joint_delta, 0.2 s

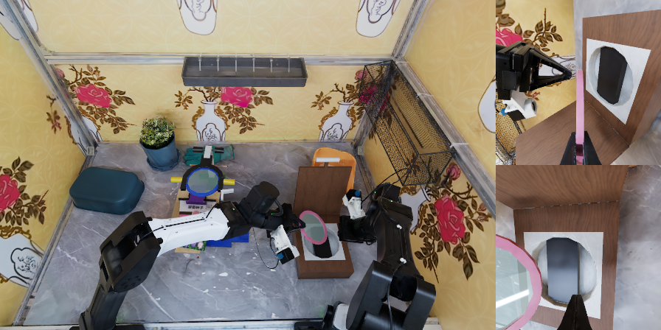R joints -26 77 54 -57 -21 -22, 252 -362 123, 31 25 -92, 0 -97 -26, 0. L joints -58 122 91 -1 23 107, 259 -233 161, 8 -87 -49, 3 49 -87, 6. Camera -133 -62 902, 64 -2 -76, -2 -100 1

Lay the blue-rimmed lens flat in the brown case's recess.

R521450466510468562500 L508416435509464471494
